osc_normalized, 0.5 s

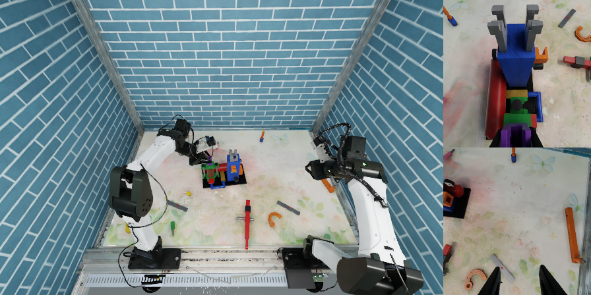R 275 -320 260, 59 14 -79, 24 -97 0, 37. L 368 97 191, 10 -70 -71, -99 -14 0, 24. Camera -123 35 861, 64 0 -77, 0 -100 -1

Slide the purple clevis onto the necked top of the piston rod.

[0.000, 0.000, 0.000, 0.000, 0.000, 0.000, 0.22, -0.002, -0.001, 0.001, 0.002, -0.006, 0.000, -0.18]
